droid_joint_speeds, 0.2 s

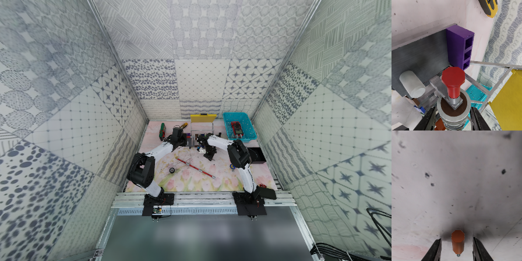R joints 41 128 98 -73 5 -19, 292 -76 19, -14 -21 -97, 86 -51 -1, 34. L joints -21 93 60 -8 3 -104, 422 132 135, 66 -34 -67, 71 0 71, 40. Camera -113 57 887, 63 -1 -77, -1 -100 0

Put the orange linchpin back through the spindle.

[0.00, 0.02, -0.06, 0.06, 0.00, 0.00, 0.64, 0.00, 0.00, 0.00, 0.00, 0.00, 0.00, 0.57]
